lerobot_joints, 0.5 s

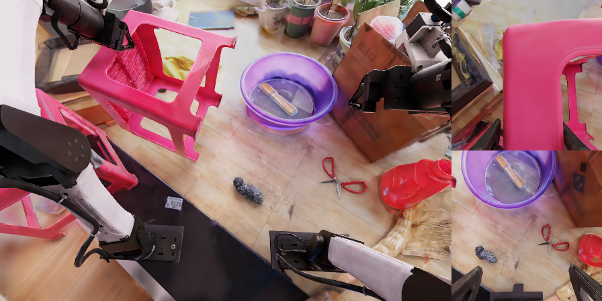R joints -13 78 99 -84 -5 -10, 276 -287 408, 47 0 -88, -2 -100 -1, 92. L joints 10 113 130 -73 11 26, 474 295 398, 59 -7 -81, -29 -95 -13, 56. Camera 24 -9 695, 44 4 -90, 5 -100 -3
{"right_j1.pos": -13.5, "right_j2.pos": 77.8, "right_j3.pos": 98.6, "right_j4.pos": -84.1, "right_j5.pos": -5.5, "right_j6.pos": -10.3, "right_grip.pos": 100, "left_j1.pos": 10.1, "left_j2.pos": 112.9, "left_j3.pos": 130.1, "left_j4.pos": -72.6, "left_j5.pos": 10.6, "left_j6.pos": 26.2, "left_grip.pos": 61}

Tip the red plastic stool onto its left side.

{"right_j1.pos": -13.5, "right_j2.pos": 77.8, "right_j3.pos": 98.6, "right_j4.pos": -84.1, "right_j5.pos": -5.5, "right_j6.pos": -10.3, "right_grip.pos": 100, "left_j1.pos": 17.6, "left_j2.pos": 121.3, "left_j3.pos": 122.9, "left_j4.pos": -66.0, "left_j5.pos": 32.7, "left_j6.pos": 23.5, "left_grip.pos": 20}
